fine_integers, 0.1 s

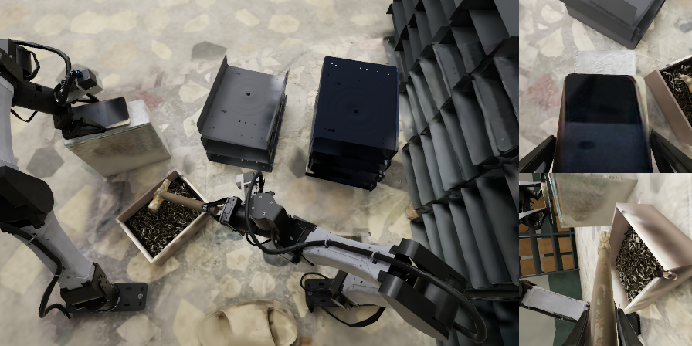R 190 30 166, 34 88 -33, -9 -32 -94, 24. L 420 313 241, 22 -55 -81, -94 -35 -1, 89. Camera -27 -81 875, 40 -2 -91, -2 -100 1
19016,2983,16632,-18872,3250,-2720,2450,42001,31266,24149,22129,-15359,7335,8896

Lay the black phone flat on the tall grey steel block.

17767,4145,15296,-18742,2956,-1857,0,42591,30434,23173,21404,-14812,7695,4812
